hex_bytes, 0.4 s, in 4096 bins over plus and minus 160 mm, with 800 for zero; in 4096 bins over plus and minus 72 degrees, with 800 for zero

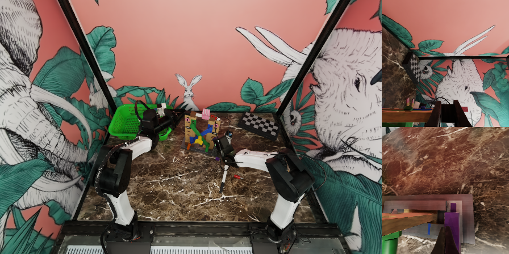R 167 818 520, -3 73 68, 94 26 -24, 0. L -34 603 601, 78 -1 63, 0 -100 -1, 16. Camera 879, 1 77 64, 100 -1 0

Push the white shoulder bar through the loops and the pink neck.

7FD8028C58038087FEFFF800800800800800800DAD
